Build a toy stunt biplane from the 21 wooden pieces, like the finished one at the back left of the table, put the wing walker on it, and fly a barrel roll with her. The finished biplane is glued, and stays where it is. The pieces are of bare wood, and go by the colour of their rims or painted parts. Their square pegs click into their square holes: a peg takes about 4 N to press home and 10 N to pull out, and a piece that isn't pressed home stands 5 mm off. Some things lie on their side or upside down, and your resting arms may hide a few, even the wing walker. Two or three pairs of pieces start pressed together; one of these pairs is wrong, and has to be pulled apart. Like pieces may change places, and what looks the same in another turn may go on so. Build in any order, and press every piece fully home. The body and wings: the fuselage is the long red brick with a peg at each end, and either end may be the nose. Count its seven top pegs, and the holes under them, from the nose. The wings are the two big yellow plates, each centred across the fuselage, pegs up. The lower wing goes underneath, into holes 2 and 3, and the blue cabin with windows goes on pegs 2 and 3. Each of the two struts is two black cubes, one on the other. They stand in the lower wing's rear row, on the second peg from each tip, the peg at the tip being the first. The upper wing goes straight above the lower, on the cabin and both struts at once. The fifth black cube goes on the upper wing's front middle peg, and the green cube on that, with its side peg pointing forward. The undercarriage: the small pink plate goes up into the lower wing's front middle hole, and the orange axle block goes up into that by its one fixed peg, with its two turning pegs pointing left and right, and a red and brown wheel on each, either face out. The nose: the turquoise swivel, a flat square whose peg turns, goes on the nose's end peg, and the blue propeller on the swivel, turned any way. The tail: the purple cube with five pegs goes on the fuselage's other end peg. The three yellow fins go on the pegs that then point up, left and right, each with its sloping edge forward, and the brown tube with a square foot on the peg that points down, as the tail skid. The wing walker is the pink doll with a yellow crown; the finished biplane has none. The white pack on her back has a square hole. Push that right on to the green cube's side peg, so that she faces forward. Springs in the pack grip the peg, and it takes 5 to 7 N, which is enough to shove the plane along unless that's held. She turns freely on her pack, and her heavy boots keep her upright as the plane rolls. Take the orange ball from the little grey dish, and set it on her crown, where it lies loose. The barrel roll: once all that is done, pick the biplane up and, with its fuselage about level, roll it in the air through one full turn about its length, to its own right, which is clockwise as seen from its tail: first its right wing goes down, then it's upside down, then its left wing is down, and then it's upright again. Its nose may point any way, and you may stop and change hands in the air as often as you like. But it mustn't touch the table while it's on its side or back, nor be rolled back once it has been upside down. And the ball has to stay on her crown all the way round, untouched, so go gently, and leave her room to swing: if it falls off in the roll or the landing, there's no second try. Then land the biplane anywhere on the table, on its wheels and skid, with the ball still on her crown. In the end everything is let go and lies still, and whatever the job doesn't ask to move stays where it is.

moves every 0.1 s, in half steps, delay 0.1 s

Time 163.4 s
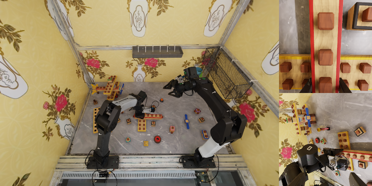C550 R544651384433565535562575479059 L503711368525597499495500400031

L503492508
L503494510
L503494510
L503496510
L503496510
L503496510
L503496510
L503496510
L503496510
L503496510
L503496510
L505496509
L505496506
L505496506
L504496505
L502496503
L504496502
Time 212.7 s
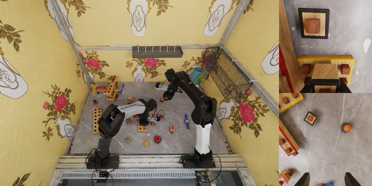C550 R550678391487598513551495586047 L505710353501600500495500400031

L494504499
L494504499
L494504499
L494504499
L494504499
L494498499
L494490499501498502490
L494490499
L494492499
L494492499
L494494499
L494496499
L494496499
L494498499
L494498499
L494500499
L494500499
L494502499
L494504499
L494506499
L494506499
L494506499
L496506501
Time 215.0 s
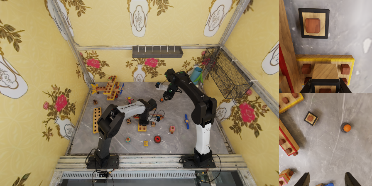C550 R550678391487598513551495586047 L505710353502600501495501400031

L494506499
L494506499
L494506499
L496506501
L496506501
L494506499
L494506499
L494506499
L494506499
L496506501
L494506499
L494506499
L494504499
L494504499
L494506499
L494506499
L494504499
L494504499
L494504499
L494504499
L494506499
L494504499
L494504499
L494504499
L494504499
L494506499
L494498499
L494490499
L494490499
L494490499
L494492499
L494494499
L494496499498500501490
L498496501
L500498503
hold
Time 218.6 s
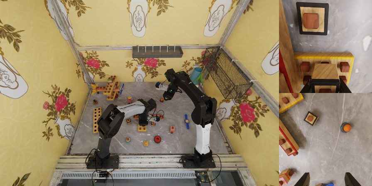C550 R550678391487598513551495586047 L504710352501600500495500400031

L504500502
hold
L503502500
L504504502
L503506500
L504506502
L504506502
L503506500
L504506502
L504506502
L503506500
L503506500
L503506500
L504506502
L504506502
L503506500
L503506500
L503506500
L504506502
L507496499
L510486500
L510488500
L510488500
L510488500
L510488500
L508488501
L507488502
L507488502
L506490501
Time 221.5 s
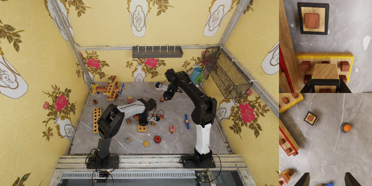C550 R550678391487598513551495586047 L504709353501600499495499400031

L503494500
L503496500
L503498500
L503498500
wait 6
L503500500
L503500500
L503502500
L503504500
L501504502
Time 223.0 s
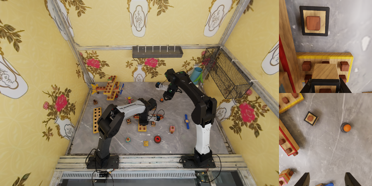C550 R550678391487598513551495586047 L505709353501600500495500400031

L500504500
L499506498
L499506498
L499506498
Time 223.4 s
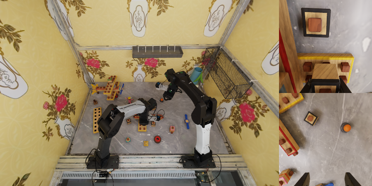C550 R550678391487598513551495586047 L505709353502600500495500400031

L498506497
L498506497
L496506495
L495508497
L496508498
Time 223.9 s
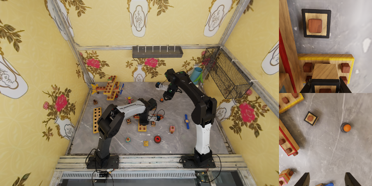C550 R550678391487598513551495586047 L505709353502600500495500400031

L497506500
L501504502
L500506500
L498508501
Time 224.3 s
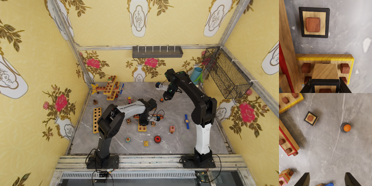C550 R550678391487598513551495586047 L505710353502600500495500400031

L500508500
L500506500
L500506500
L497506500
